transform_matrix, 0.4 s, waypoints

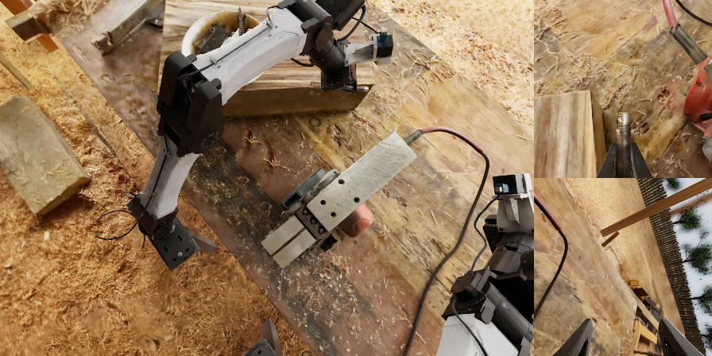R 551 -234 277, 95 -3 -32, 28 -43 86, 60. L 545 178 178, 45 -47 -76, -68 -73 5, 14. Camera 130 -3 748, 20 22 -95, 78 -63 2
right matrix: 0.158 0.275 0.948 0.551 0.902 -0.431 -0.025 -0.234 0.402 0.859 -0.316 0.277; gripper: 0.060
left matrix: 0.575 -0.681 0.454 0.545 -0.495 -0.731 -0.469 0.178 0.651 0.045 -0.758 0.178; gripper: 0.014

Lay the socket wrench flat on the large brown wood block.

right matrix: 0.158 0.275 0.948 0.551 0.902 -0.431 -0.025 -0.233 0.402 0.859 -0.316 0.277; gripper: 0.061
left matrix: 0.623 -0.580 0.525 0.564 -0.435 -0.815 -0.384 0.217 0.651 0.011 -0.759 0.177; gripper: 0.000
